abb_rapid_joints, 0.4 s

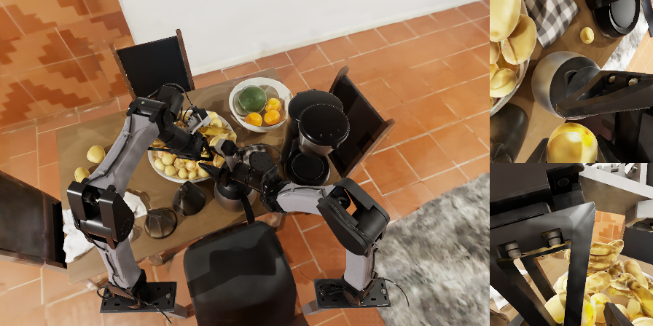R joints 44 110 57 52 -18 -1, 351 104 202, 47 88 -1, 88 -47 -1, 59. L joints -16 108 107 -78 34 3, 349 112 205, -1 -57 -82, -38 -76 53, 36. Camera -103 4 934, 51 -1 -86, -2 -100 0
T_ROB_R: MoveAbsJ [43.8,109.5,57.4,51.6,-18.4,-0.7], vmax, fine, tool0;
T_ROB_R: g_MoveTo 59.4;
T_ROB_L: MoveAbsJ [-16.3,108.2,107.1,-77.7,34.0,3.3], vmax, fine, tool0;
T_ROB_L: g_MoveTo 36.3;

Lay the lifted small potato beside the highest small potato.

T_ROB_R: MoveAbsJ [43.8,109.5,57.4,51.5,-18.6,-0.6], vmax, fine, tool0;
T_ROB_R: g_MoveTo 0.0;
T_ROB_L: MoveAbsJ [-16.3,108.3,107.2,-77.7,34.0,3.3], vmax, fine, tool0;
T_ROB_L: g_MoveTo 0.0;
